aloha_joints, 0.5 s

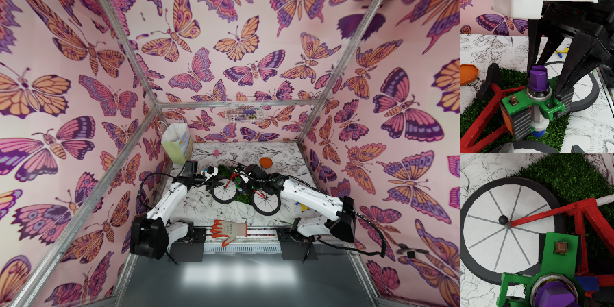R joints 55 80 68 -40 4 7, 226 -10 205, 42 46 -78, 72 -69 -2, 47. L joints -10 69 46 -27 70 48, 228 106 235, 7 -97 -24, -100 -7 0, 38. Camera -116 49 883, 64 1 -77, 0 -100 -2
[-0.171, 1.208, 0.801, -0.473, 1.219, 0.838, 0.41, 0.963, 1.388, 1.187, -0.706, 0.076, 0.127, 0.50]

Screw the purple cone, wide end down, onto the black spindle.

[-0.171, 1.208, 0.801, -0.473, 1.219, 0.838, 0.41, 1.112, 1.452, 1.264, -0.783, 0.459, 0.567, 0.51]
